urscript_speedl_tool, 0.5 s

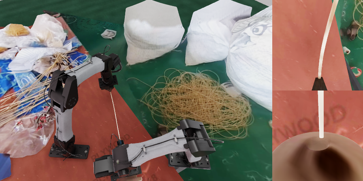R -41 783 102, 1 100 -1, 97 -1 24, 81. L -152 776 540, 1 100 -1, 96 0 26, 2. Camera 869, 1 82 57, 100 -1 0

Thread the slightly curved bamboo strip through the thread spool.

speedl(in_tool([0.022, 0.003, -0.004, 0.00, 0.00, 0.00]), a=5) # right
rq_move(47) # right
speedl(in_tool([0.000, 0.000, 0.000, 0.00, 0.00, 0.00]), a=5) # left
rq_move(255) # left
